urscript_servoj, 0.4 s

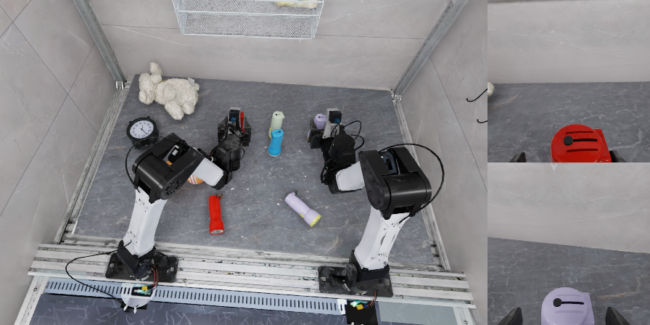R joints 11 113 38 69 2 0, 480 -222 116, 99 14 -9, 14 -99 1, 61. L joints -37 126 56 64 -37 -1, 478 66 102, 100 -1 -8, -1 -100 -2, 61. Camera -113 8 840, 50 3 -87, 6 -100 1
servoj([0.1864, 1.9652, 0.6690, 1.2108, 0.0326, -0.0064]) # right
rq_move(89) # right
servoj([-0.6538, 2.1937, 0.9856, 1.1144, -0.6485, -0.0254]) # left
rq_move(88) # left

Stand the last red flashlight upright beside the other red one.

servoj([0.1989, 1.5799, 0.6433, 0.6565, -0.0103, -0.0788]) # right
rq_move(81) # right
servoj([-0.7293, 1.7650, 0.8457, 0.5538, -0.6499, -0.3010]) # left
rq_move(83) # left
